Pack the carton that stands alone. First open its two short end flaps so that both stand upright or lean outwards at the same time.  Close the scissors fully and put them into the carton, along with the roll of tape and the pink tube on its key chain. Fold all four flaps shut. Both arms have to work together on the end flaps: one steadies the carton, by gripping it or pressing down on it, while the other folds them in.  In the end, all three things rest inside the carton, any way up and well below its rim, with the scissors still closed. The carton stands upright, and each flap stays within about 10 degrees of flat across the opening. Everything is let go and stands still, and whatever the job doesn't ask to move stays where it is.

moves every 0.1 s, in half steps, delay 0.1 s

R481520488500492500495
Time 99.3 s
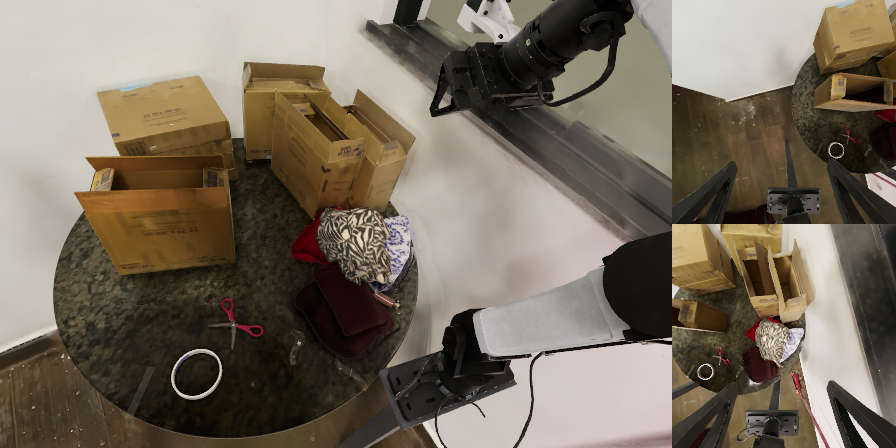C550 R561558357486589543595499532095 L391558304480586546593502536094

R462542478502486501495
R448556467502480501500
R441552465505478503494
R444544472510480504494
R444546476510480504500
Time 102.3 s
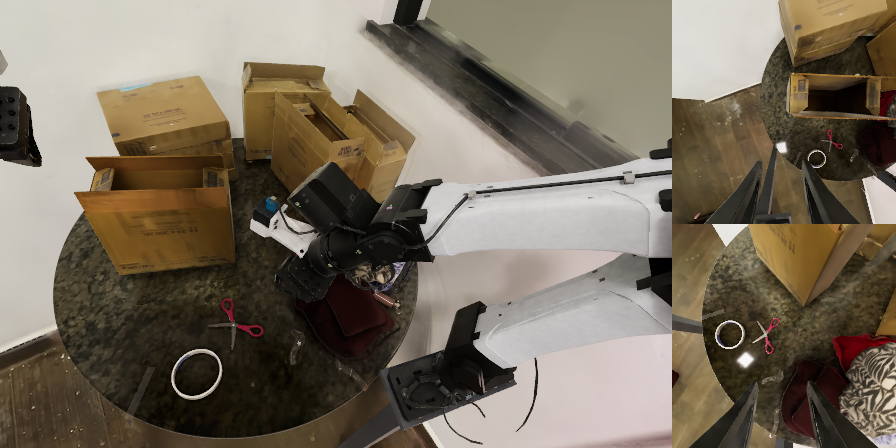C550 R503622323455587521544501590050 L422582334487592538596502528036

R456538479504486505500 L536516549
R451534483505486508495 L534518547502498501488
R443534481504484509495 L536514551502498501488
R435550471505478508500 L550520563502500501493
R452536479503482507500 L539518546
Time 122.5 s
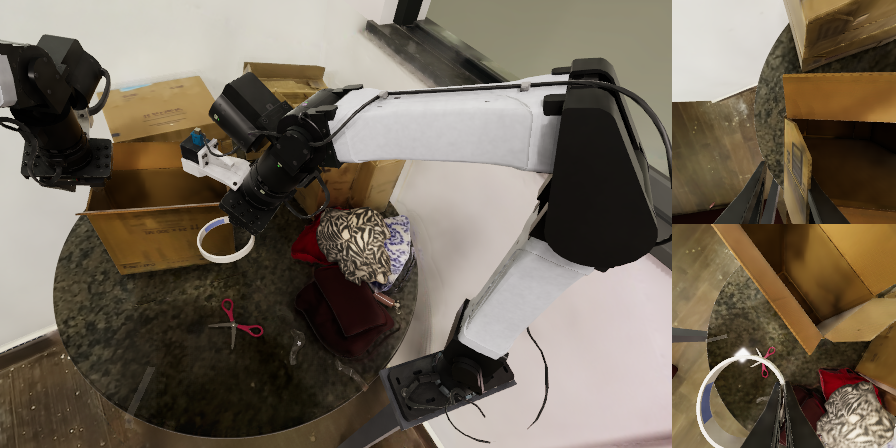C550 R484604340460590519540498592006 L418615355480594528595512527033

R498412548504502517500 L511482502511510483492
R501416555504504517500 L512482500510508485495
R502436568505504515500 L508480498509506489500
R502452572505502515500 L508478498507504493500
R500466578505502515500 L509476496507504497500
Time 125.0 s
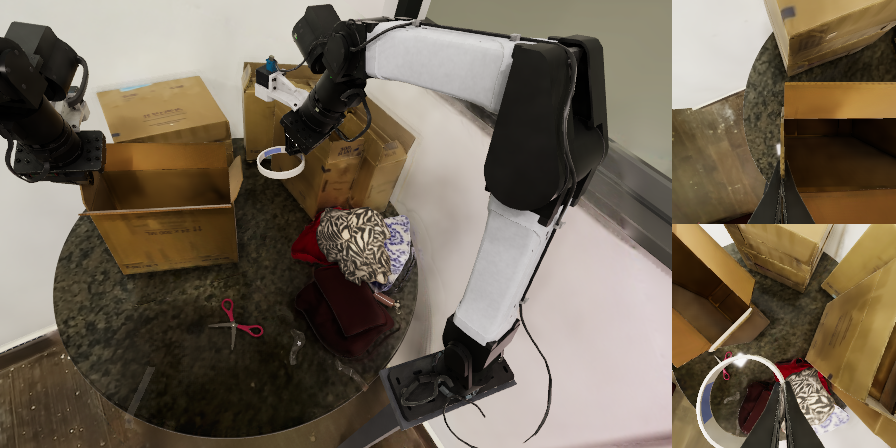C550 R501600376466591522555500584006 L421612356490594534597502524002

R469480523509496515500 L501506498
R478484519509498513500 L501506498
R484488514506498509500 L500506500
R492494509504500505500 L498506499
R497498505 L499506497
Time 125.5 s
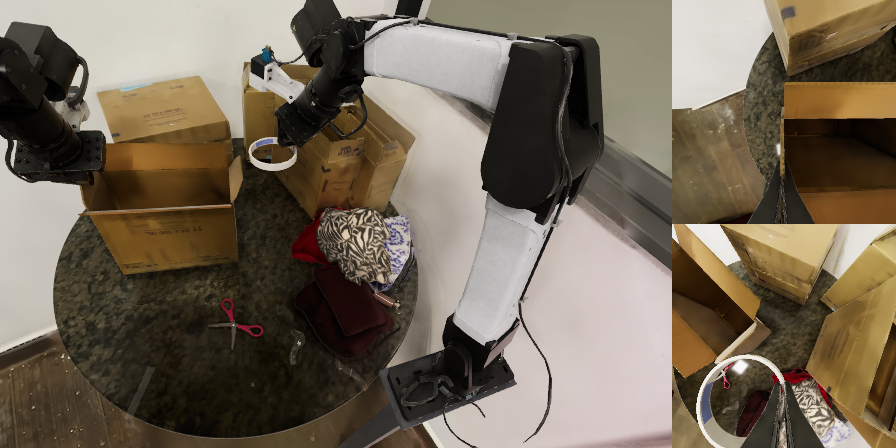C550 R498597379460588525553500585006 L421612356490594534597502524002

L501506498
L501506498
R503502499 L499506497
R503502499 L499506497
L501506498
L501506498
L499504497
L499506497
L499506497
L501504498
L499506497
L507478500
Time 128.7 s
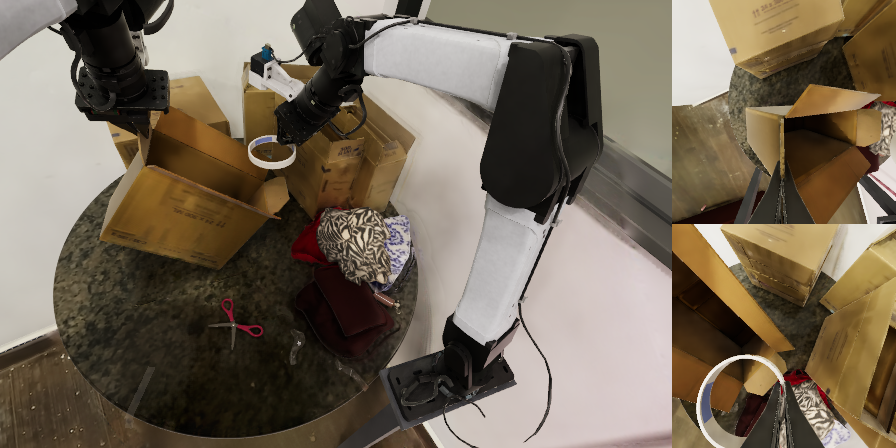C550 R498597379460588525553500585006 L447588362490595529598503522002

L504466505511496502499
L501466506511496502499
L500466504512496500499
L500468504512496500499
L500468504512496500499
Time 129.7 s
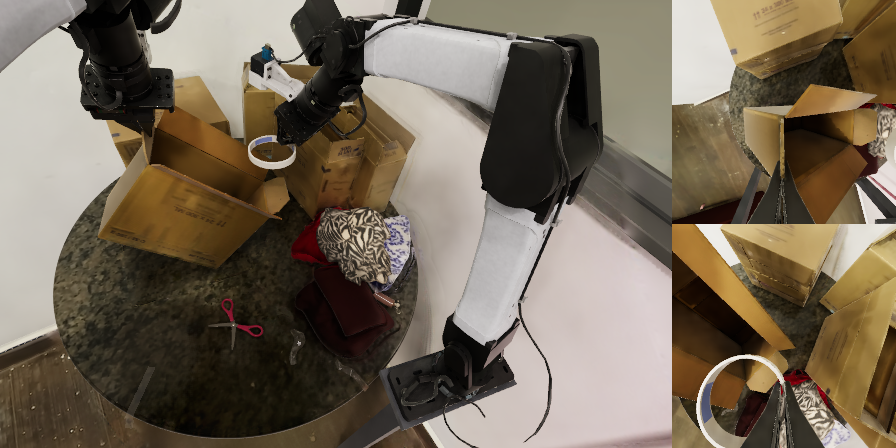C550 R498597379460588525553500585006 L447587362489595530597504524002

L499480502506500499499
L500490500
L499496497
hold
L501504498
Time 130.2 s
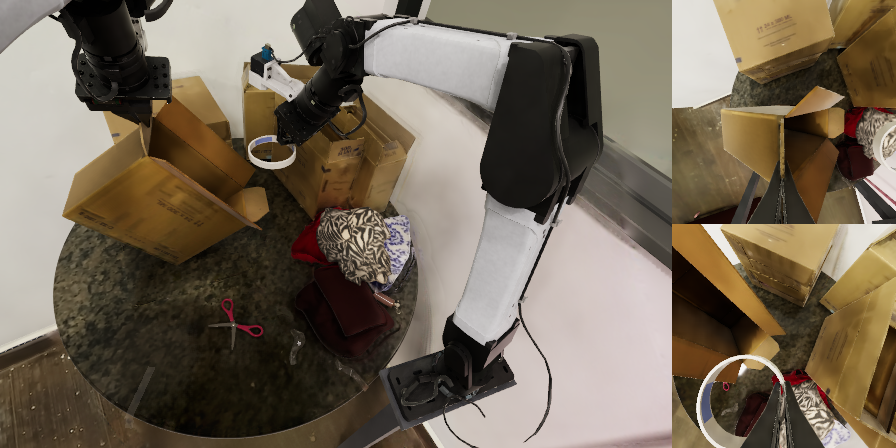C550 R498597379460588525553500585006 L447584363489594533597503524002

L501506498
L501504498
L500504500
L500504500
L500504500
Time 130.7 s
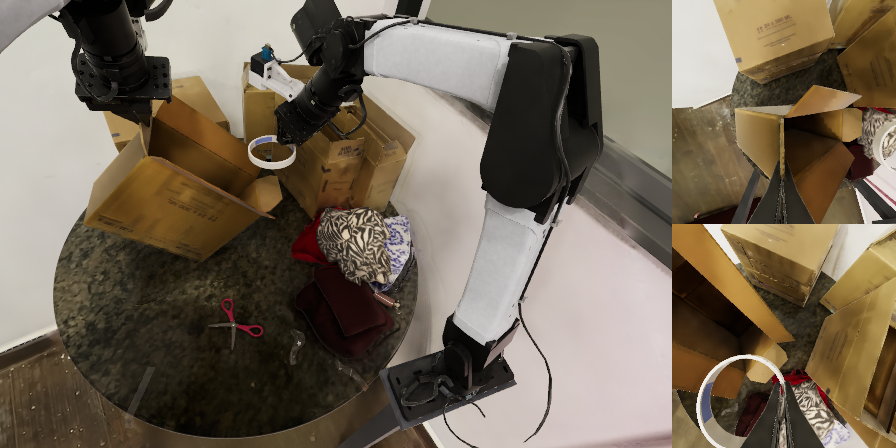C550 R498597379460588525553500585006 L447584363489594533597503524002

L500504500
L500504500
hold
hold
hold
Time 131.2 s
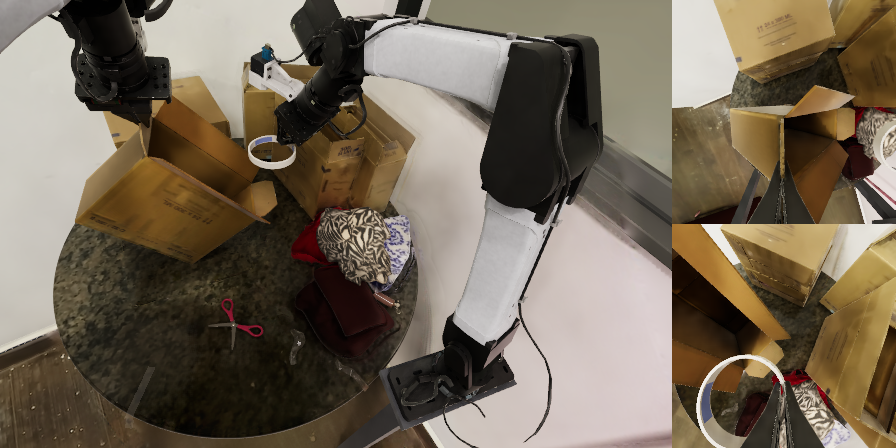C550 R498597379460588525553500585006 L447584362489594533597503524002

hold
R485526498
R470552495
R461570494
R456590487
R452592486
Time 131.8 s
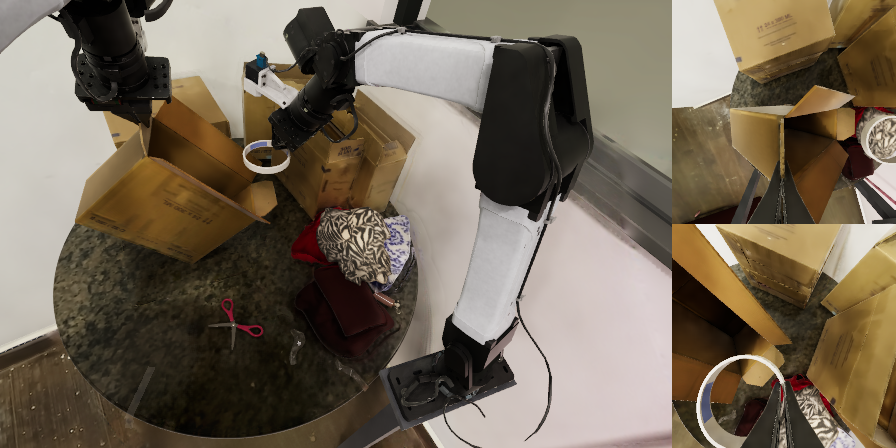C550 R493605379460588525553500585006 L447584362489594533597503524002

R456582491
R458572495
R464560496
R468552494
R474546493
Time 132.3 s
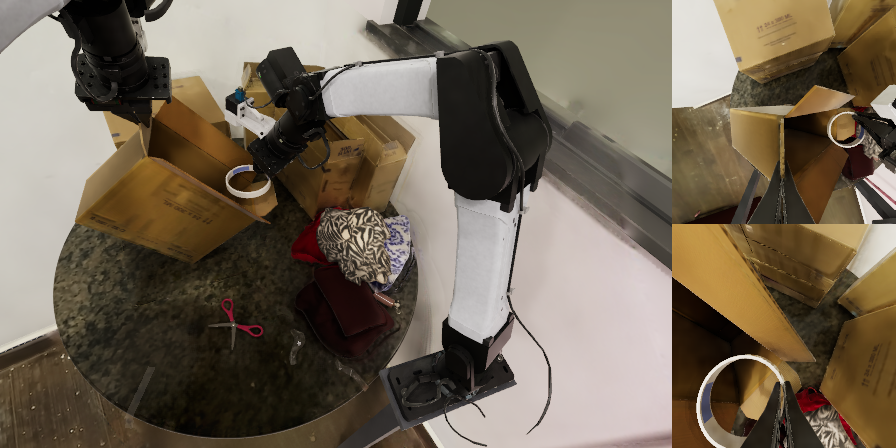C550 R486617378460588526553500585006 L447584362489594533597503524002

R485536490
R488532490
R490532489
R490534486
R488536485
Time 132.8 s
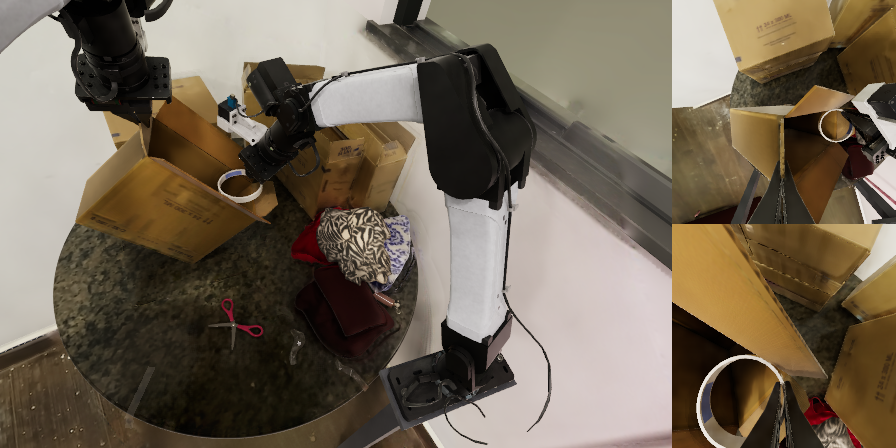C550 R483621379459587527554499584006 L447584362489594533597503524002

R491536485
R491536485
R492532486
R497526486
R500522486
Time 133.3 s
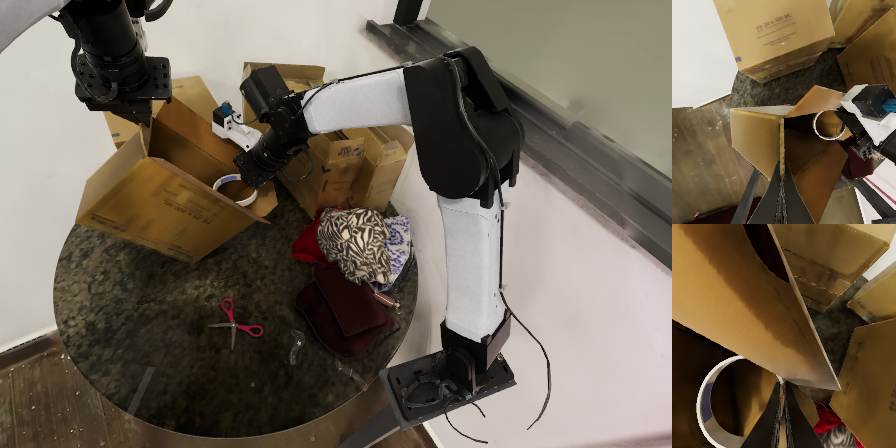C550 R481623378459587527554499584006 L447584362489594533597503524002

R501520487498500496517
R501520487498500496517
R501520487498500496511
R503520488
R503514492
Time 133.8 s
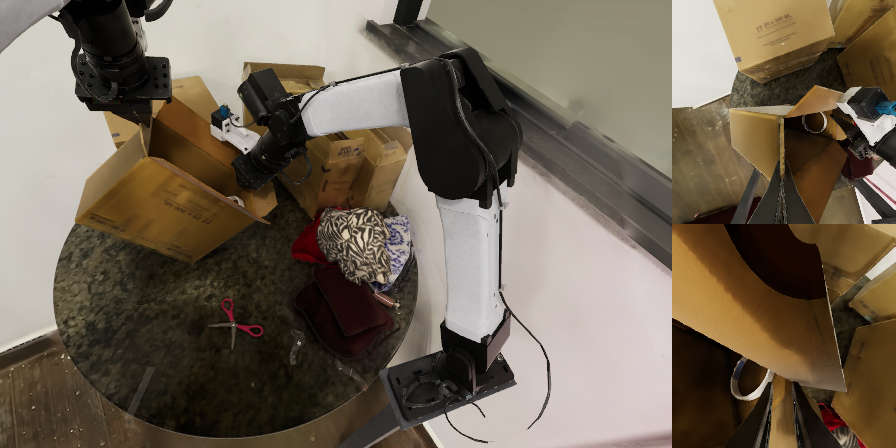C550 R480625377460588526554499584022 L447584362489594533597503524002

R502508497
hold
hold
hold
hold
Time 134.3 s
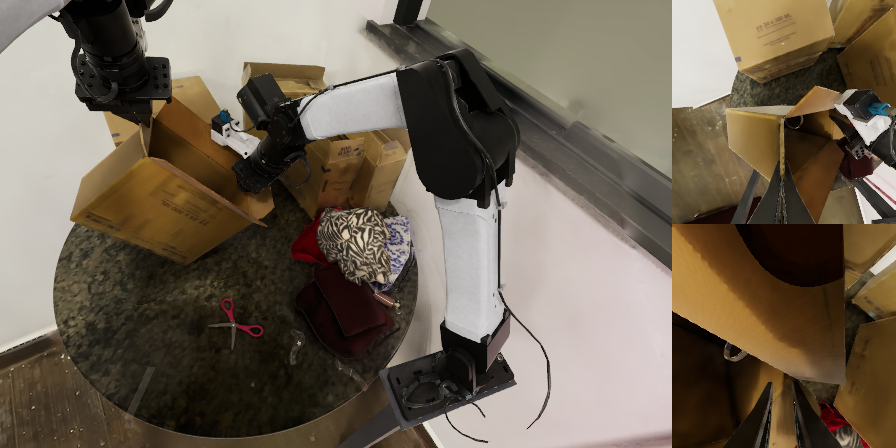C550 R481626376461588526554499584022 L447584362489594533597503524002

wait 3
R521478504
R543456511
R561436512
R549432512
R549416512504496505500
R550414508503492507500
R559412504501492506500
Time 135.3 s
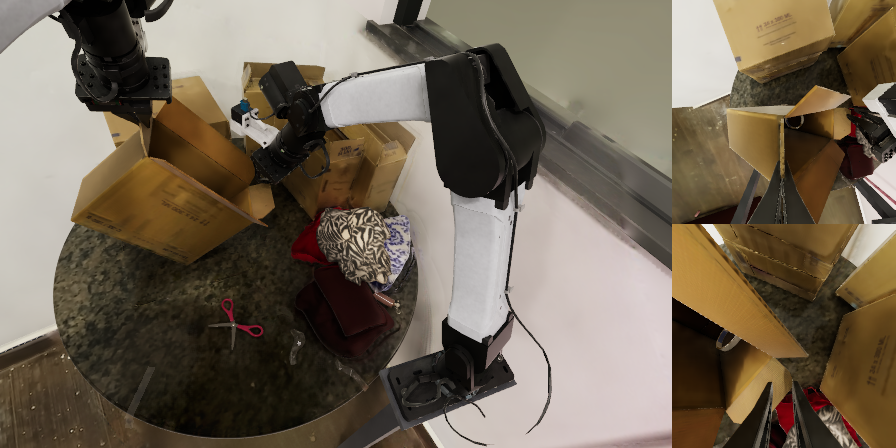C550 R490621379463589526556499583022 L447584362489594533597503524002

R565434484501492506500
R570460464502492504500
R570488442501490503500
R547492456502490504500
R541488465505490508505 L521500492
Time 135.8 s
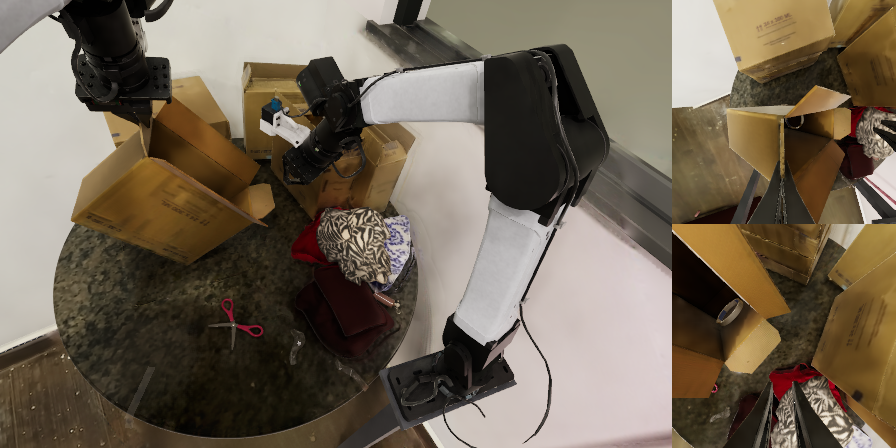C550 R504617374464590524556500583022 L447584362489594533597503524002

R543484470508492510505 L543500485
R560488462508492510500 L560500476
R540480474508492510500 L553496479
R538482474510492511500 L512498484
R540486471510490511500 L471498489504494500499
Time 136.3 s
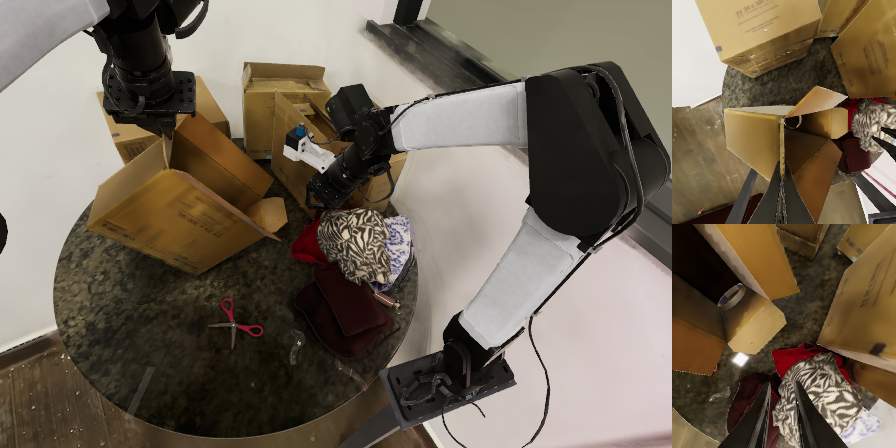C550 R515621365464590523554501584027 L457586359491594532598503520002

R556496457507490507500 L445502486504494500499
R540488471507492507500 L449502491502494501499
R537488471509490508500 L447508495
R540494466508490510500 L450514497
R557502455506490509500 L441520496
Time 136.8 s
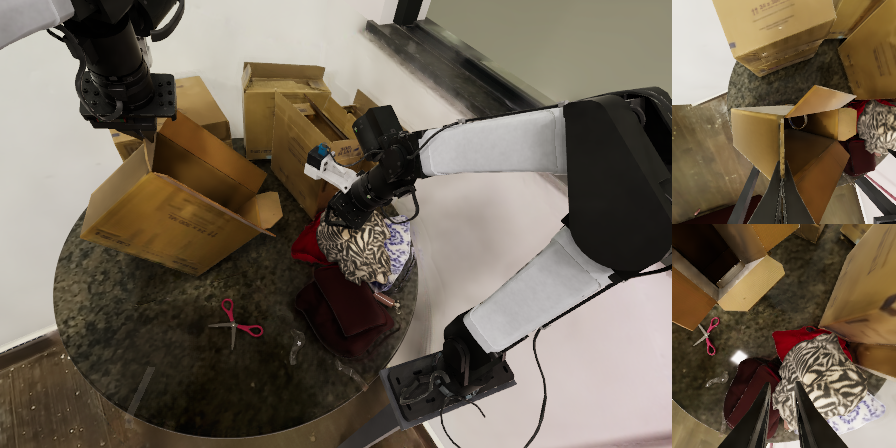C550 R527624356463590523553501585027 L448587357489594532597503524002

R540496466507492507500 L453520499
R536496469507490507506 L457522504
R540500466507488507506 L459524505502504497499
R554508456505488508500 L454526506505504496499
R540502466506490506500 L470522510503504495499
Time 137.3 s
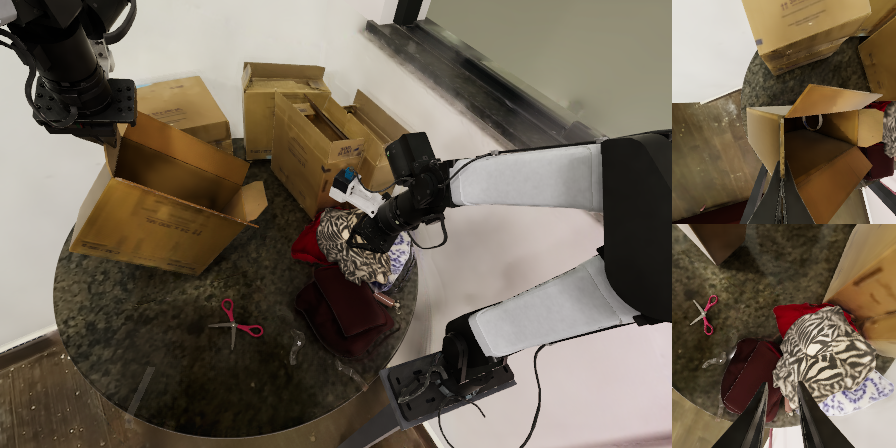C550 R539628348463590523553500585033 L434590354485594531596507525002

R537508467505488508500 L472524511504504493499
R540514466505486508500 L471524512507506493499
R553526460503488507500 L465528511508506491499
R535514470504488505500 L481520514508506491499
R531516477507484507500 L487518518509508489499
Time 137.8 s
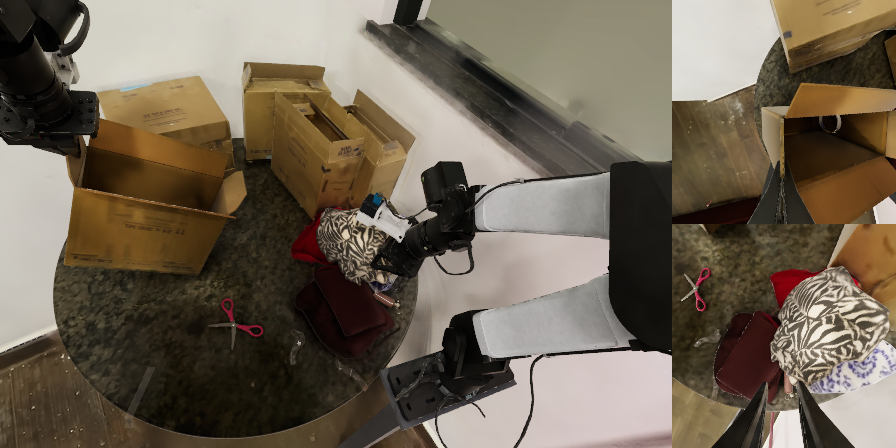C550 R551635341463590522554501584033 L422595352483594529596509528002

R536522480507484507500 L484514514509508489499
R549536474506486506500 L468518506508506491499
R533528478506486506500 L471508501505504492499
R530528479507484507500 L471502501507506493499
R537530483509484508500 L471500501509506494499
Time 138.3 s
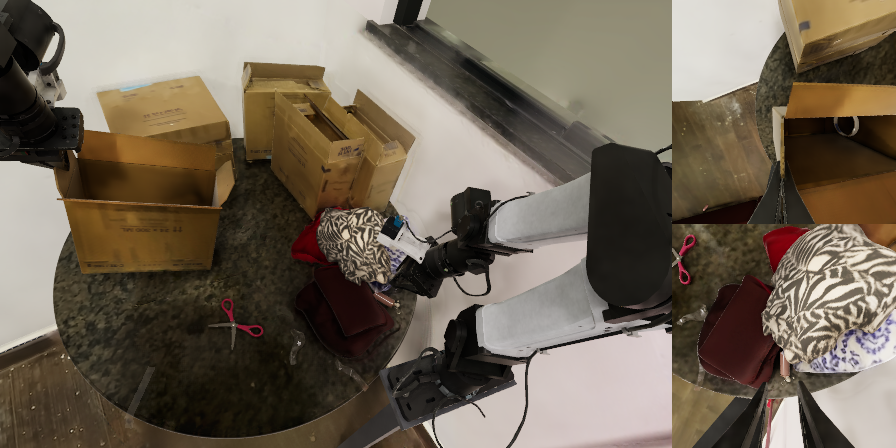C550 R560642338463590522552500586033 L416602353487595529596505526002

R547542478507486507500 L462506500509506496499
R531530484507484507500 L471498498508504498499
R509508494510482506500 L467496500509506496499
R494492506513484506500 L466498502510506499499
R490488505510490506500 L469496500510504499499
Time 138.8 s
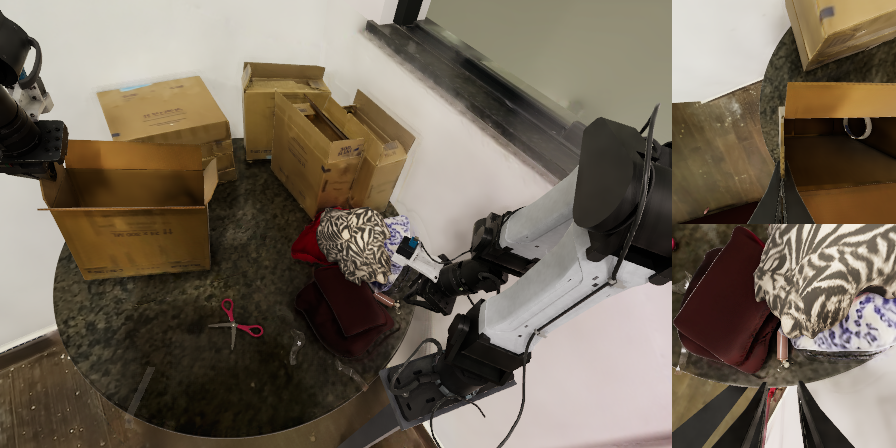C550 R568649334462590521549500587033 L409608352489595529597504525002

R489488502506494509500 L469496500510504499499
R488488500504496509500 L475492503510504499499
R487488499504496509500 L475490506510504499499
R489490498502496508500 L480488506510502499499
R492492497 L480494506509502501499
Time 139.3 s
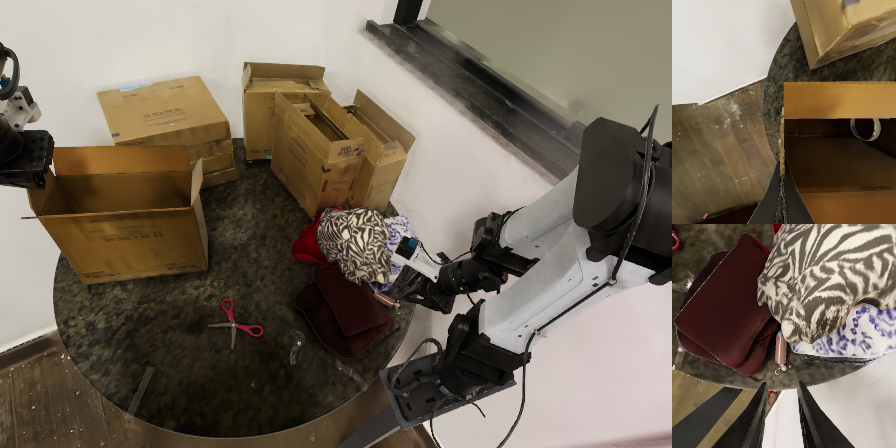C550 R567648335459589523546499589033 L405611351491595529597502524002

R497494498 L481498507509500501499
L481502507508500503499
L480508509508500503499
L479512510508500503499
R502500504 L479514510506500502499
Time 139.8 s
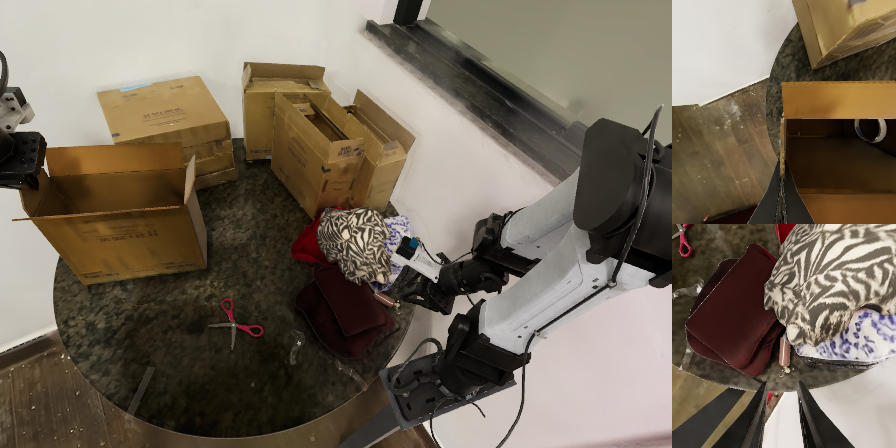C550 R566647334457588522546500589033 L403612350491595530597502523001

R502500504 L484514511507500500499
R502500504 L489512514507498500499
R502500504 L493512515507498500499
R502500504 L495512516507498500499
L495512516507500500499
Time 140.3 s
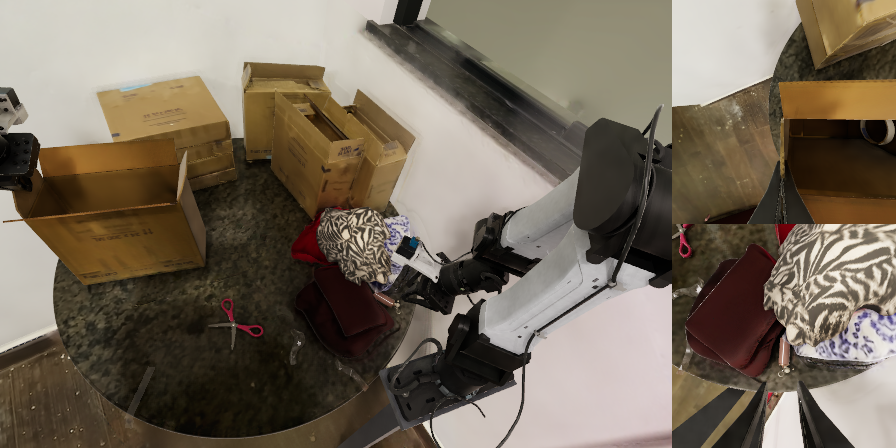C550 R566647335458588522546500589033 L401612349490595531597503523001

L495512516507500500499
L495512516506500502499
L495512516506498502499
L495512516507498500499
L495512516507500500499
L497512517507500500499
L495512516507500500499
L495512516507500500499
L495512516507498500499
L495512516
L478514512
L460518508
L445520505
L440522505
L445522505506502499499
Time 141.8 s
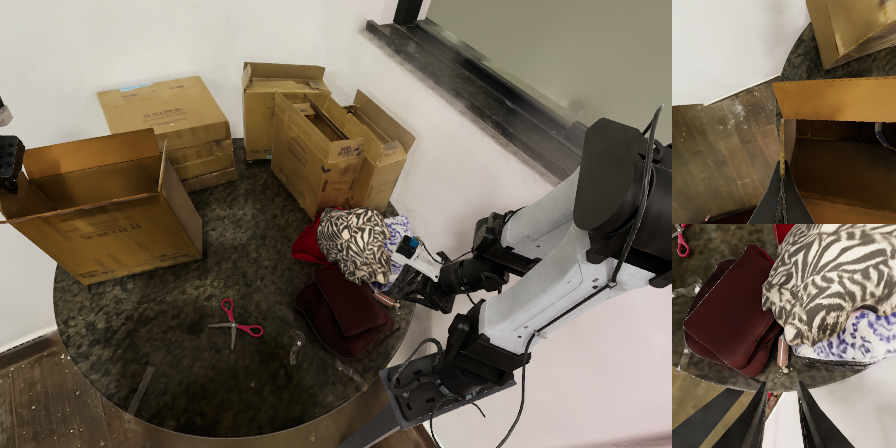C550 R567647335458588523546499589033 L394613347488595530597504525002

L448522507506504499499
L448522507506504499499
L447522505507504497499
L466516509507504497499
L484508511507504497499
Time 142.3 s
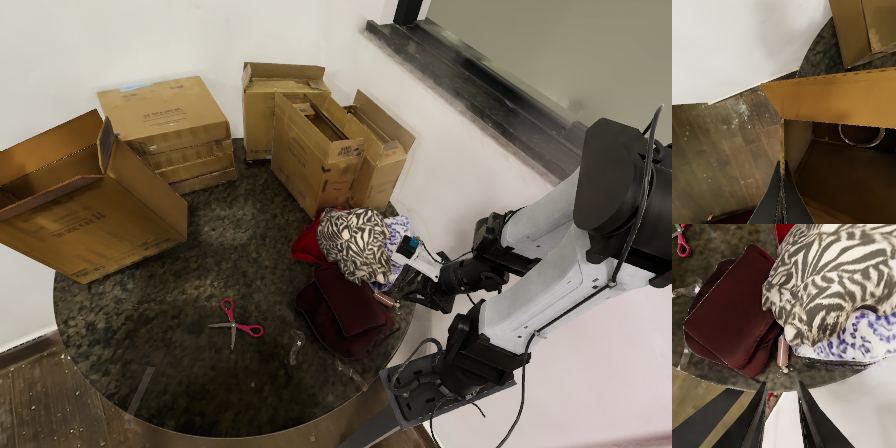C550 R567647335458588523546499589033 L383617345488595530597504526002

L499502513507504497499
L503498514507504497499
L530488519507504497499
L558478525507502497499
L574472528507500497499
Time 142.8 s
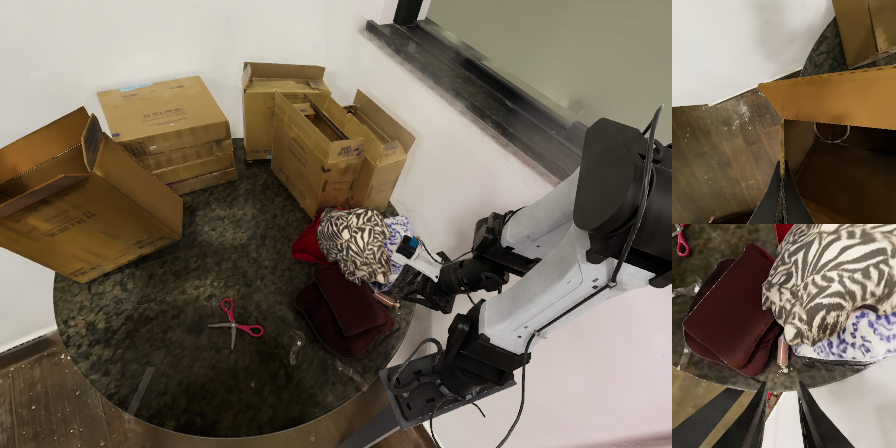C550 R567647335458588523546499589033 L383617346488594531597504524002

L592466527505500496499
L595466525504500493499
L590470519503498492499
L579458517502496494499
L571444514502494494499
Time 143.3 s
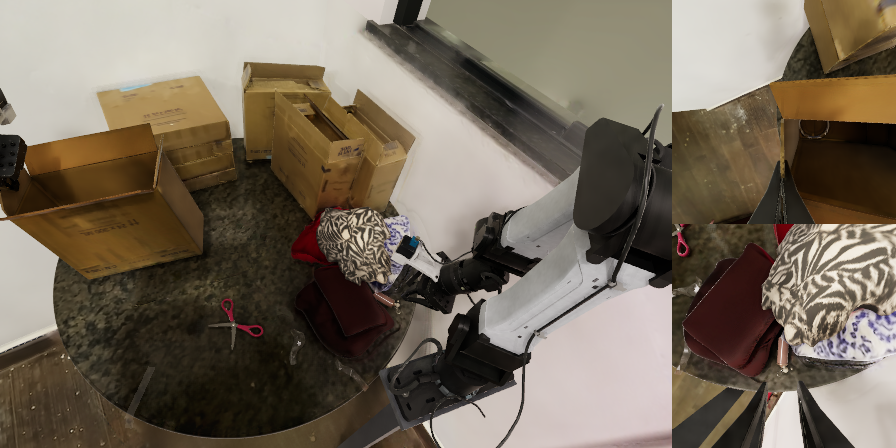C550 R567647335458588523546499589033 L399612351489594533598504521001

L564430512500494496499
L555418511501492498499
L557420508501492498499
L563428505498492499499
L566436501496492500499
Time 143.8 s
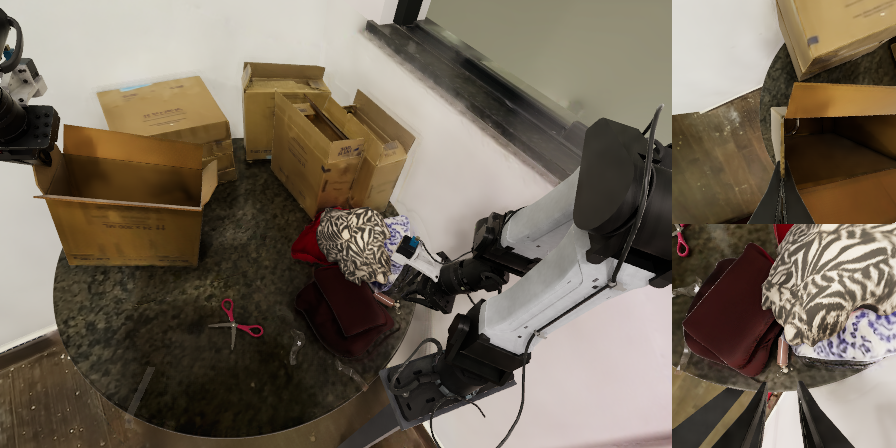C550 R567647335458588523546499589033 L412600356492593535598501521002

L564442503494492501499
L567450502494492501499
L567454502494492501499
L568458501496492502499
L568460501495492504499
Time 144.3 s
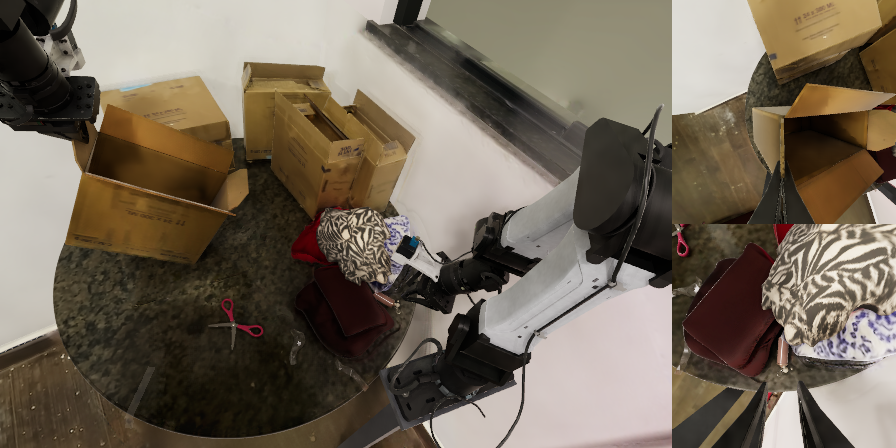C550 R567647335458588523546499589033 L428591360493593535598500520001

L564466500495490504499
L555472499495490504499
L543480496495490504499
L521486490495490504499
L515486491497492505499
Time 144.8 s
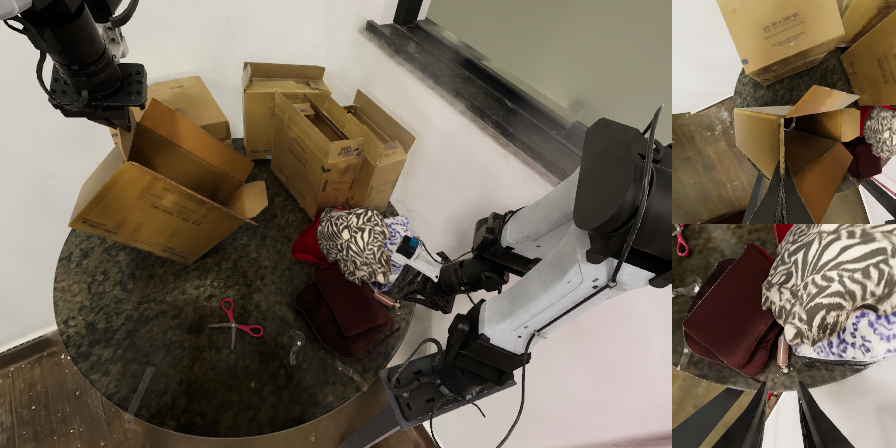C550 R567647335458588523546499589033 L441587362492594534598500521001

L513484491497492505499
L518484495498494503499
L518486495498496503499
L514486492498496503499
L511484493500496504499
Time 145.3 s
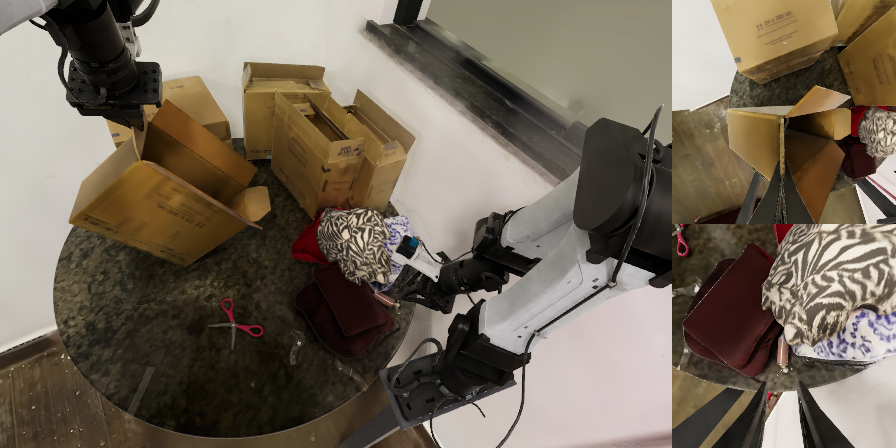C550 R567647335458588523546499589033 L445586363492594533598501522002

L510484495500494504499
L511484493500496504499
L506486494500496504499
L501490491500496504499
L496490491500496504499
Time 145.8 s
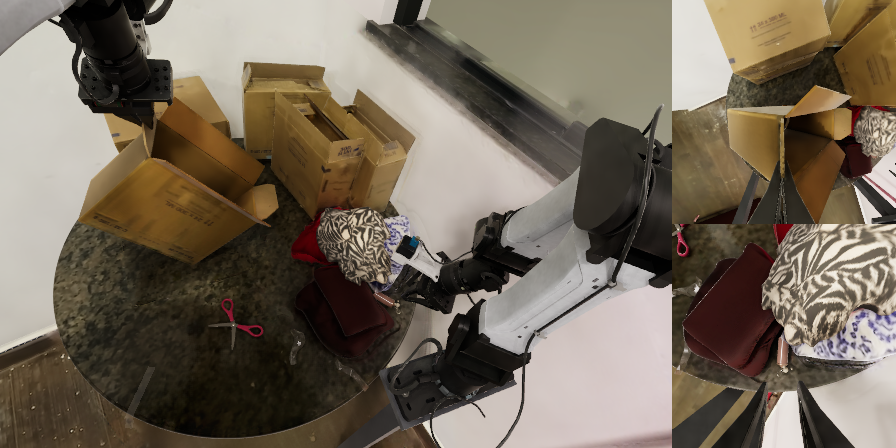C550 R567647335458588523546499589033 L448586364492594533598501522002

L494490491500496504499
L494490491500496504499
L494490491500496504499
L497490493
L498490496
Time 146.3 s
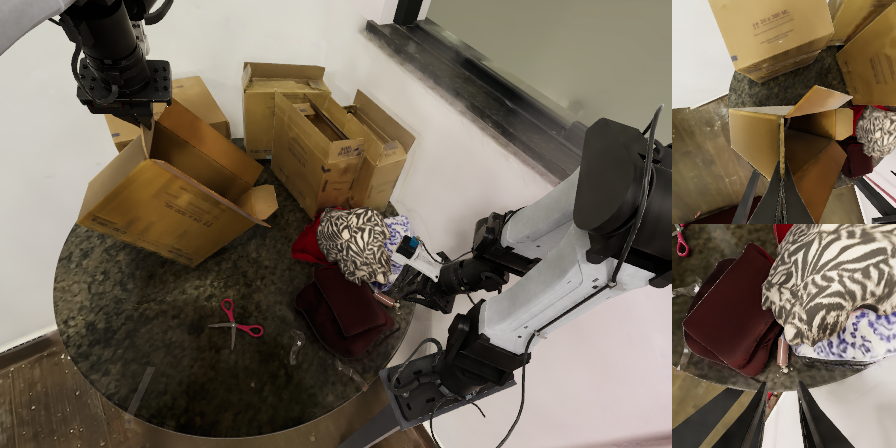C550 R567647335458588523546499589033 L447585363490594532597502523002

L499494497
hold
hold
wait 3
R498526499500504500500
R497550501500506500500
